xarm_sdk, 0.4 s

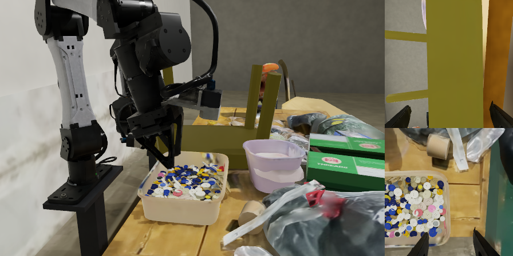R 251 -460 479, 32 0 -95, -4 -100 -1, 50. L 144 -15 361, 94 -32 -11, -11 1 -99, 91. Camera 358 -947 668, -14 95 -27, 99 14 0
right.set_servo_cartesian([251.5, -460.4, 479.0, -179.2, -18.7, -2.4])
right.set_gripper_position(465)
left.set_servo_cartesian([143.8, -15.4, 361.3, -96.4, -1.3, -108.9])
left.set_gripper_position(840)

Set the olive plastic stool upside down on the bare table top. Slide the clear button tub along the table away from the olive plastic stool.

right.set_servo_cartesian([251.4, -460.4, 479.0, -179.2, -18.7, -2.4])
right.set_gripper_position(469)
left.set_servo_cartesian([143.5, -15.5, 361.2, -96.3, -1.4, -108.9])
left.set_gripper_position(850)
